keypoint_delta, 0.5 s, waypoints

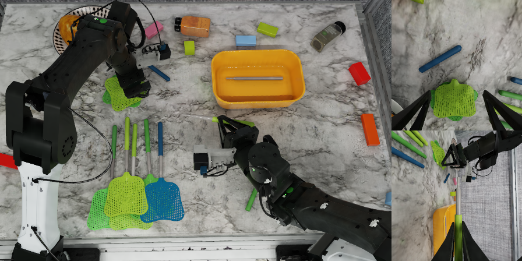R 73 708 294, -46 28 84, 1 -95 32, 12. L -140 804 456, 22 97 9, 36 0 -93, 91. Camera 850, 2 93 36, 100 -2 0

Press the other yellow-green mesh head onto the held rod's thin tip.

R500500500500488504500511496 L496521499495505503492495512
